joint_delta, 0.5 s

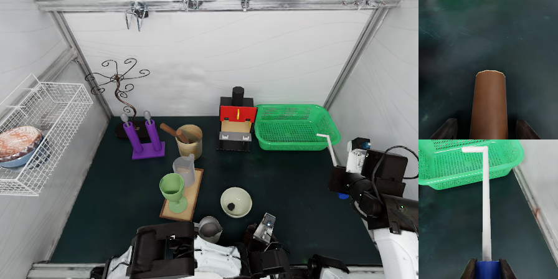R joints -14 47 59 -55 1 1, 242 -361 261, 73 -18 -66, -24 -97 0, 22. L joints -86 124 70 2 -45 -41, 149 -167 20, 73 -40 -56, -48 -87 -1, 56. Camera -78 14 792, 65 1 -76, 1 -100 -1

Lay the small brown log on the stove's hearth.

R500500500500500500478 L500500498502509504501
